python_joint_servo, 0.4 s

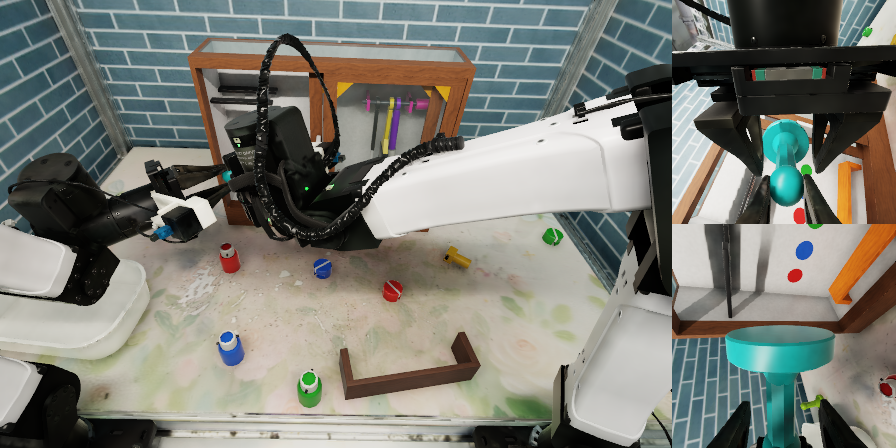R joints 63 101 69 13 32 93, 309 114 233, 83 48 -30, -19 -26 -95, 48. L joints -6 79 15 74 52 65, 290 142 231, 53 -84 10, -20 -24 -95, 25. Camera -118 -12 522, 74 -2 -68, 1 -100 3
right.servo_j([1.104, 1.771, 1.198, 0.221, 0.551, 1.624])
right.gripper.move(0.048)
left.servo_j([-0.102, 1.372, 0.264, 1.286, 0.901, 1.126])
left.gripper.move(0.025)

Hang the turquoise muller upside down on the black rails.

right.servo_j([1.094, 1.773, 1.200, 0.229, 0.529, 1.625])
right.gripper.move(0.044)
left.gripper.move(0.000)
